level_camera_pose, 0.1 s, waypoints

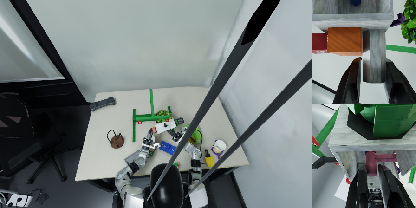R 64 814 438, -75 -22 63, 8 91 41, 14. L -36 842 453, 29 -43 85, 8 90 43, 24. Camera 1023, -1 78 62, 100 1 0
R516704359425478563508591541014 L491711363529457585508590543024

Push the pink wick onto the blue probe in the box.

R517704357429476566508591541000 L491711363530456585509590543000
